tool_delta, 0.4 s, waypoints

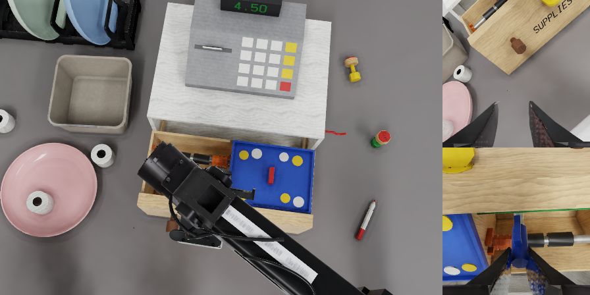R -14 753 162, 6 93 37, -98 -1 18, 14. L -140 734 -60, 20 59 78, 70 46 -54, 26. Camera 907, 2 96 28, 100 -2 0

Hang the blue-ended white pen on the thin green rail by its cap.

R504497507507498515486 L500500500500500500501
